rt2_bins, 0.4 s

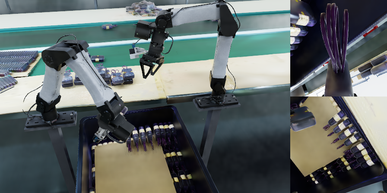R 58 -59 163, -21 27 -94, 76 -56 -33, 84. L -46 102 22, 76 -23 -60, 57 68 46, 25. Camera -813 116 697, 79 -14 -60, -18 -98 0

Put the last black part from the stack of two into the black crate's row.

0 148 99 137 130 113 109 28 132 127 123 127 151 150 218
